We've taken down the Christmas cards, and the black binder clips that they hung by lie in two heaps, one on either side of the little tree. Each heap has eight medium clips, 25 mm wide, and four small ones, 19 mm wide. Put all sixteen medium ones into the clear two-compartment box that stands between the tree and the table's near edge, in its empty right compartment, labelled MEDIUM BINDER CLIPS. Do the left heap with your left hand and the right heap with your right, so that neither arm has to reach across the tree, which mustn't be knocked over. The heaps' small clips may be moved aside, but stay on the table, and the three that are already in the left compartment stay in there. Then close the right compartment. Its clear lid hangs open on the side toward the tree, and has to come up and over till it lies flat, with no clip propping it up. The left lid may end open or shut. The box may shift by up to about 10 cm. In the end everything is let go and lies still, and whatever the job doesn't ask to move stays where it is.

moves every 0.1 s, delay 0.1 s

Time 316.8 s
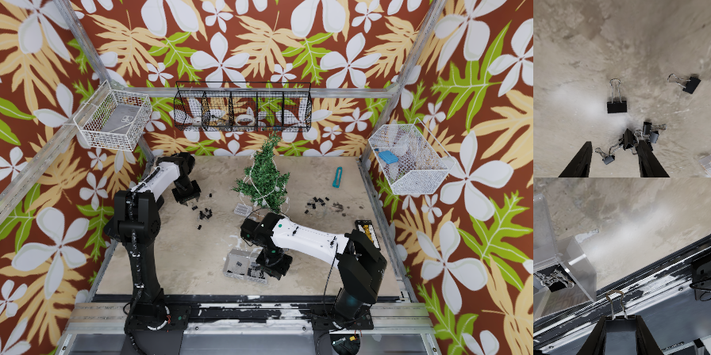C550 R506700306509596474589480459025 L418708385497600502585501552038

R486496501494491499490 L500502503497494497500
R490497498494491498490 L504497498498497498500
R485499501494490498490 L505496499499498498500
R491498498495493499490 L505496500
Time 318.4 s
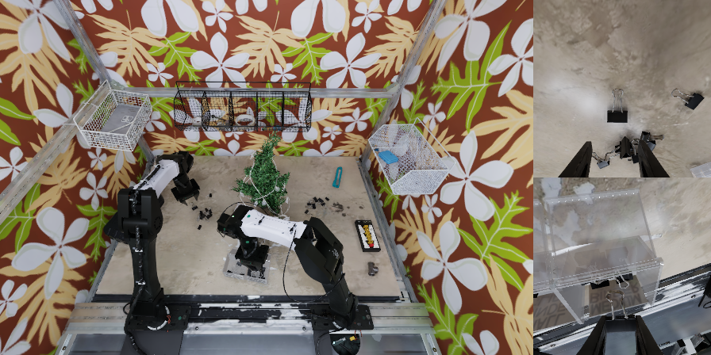C550 R492704312517594469595476479025 L417709386499600499581501558038

R504494494497499499490
R503494495
R501495496
R500496498
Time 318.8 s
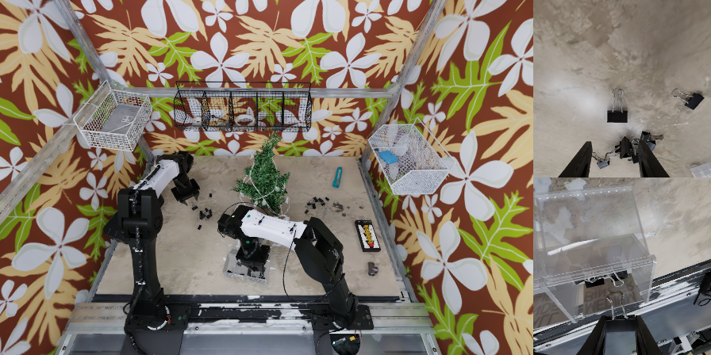C550 R493704311519593468595474480025 L417709386499600499581501558038

R499497499
R499498500
hold
hold
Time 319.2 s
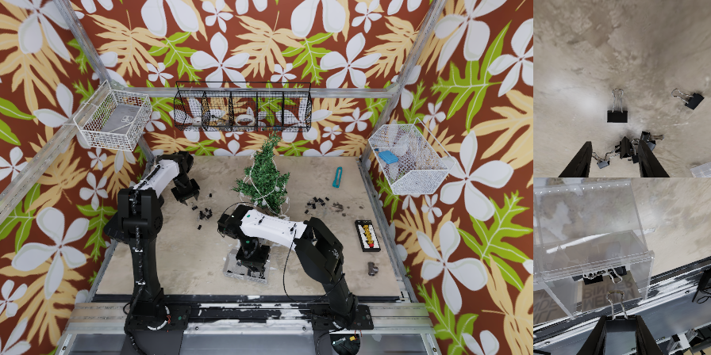C550 R493703311519593467595474480025 L417709386499600499581501558038

hold
R502501500501502500490 L500510501
R505502499501503500490 L502519502
R505511499501503500490 L501527501
R504519499 L500530499
R501519501501503501490 L500522499
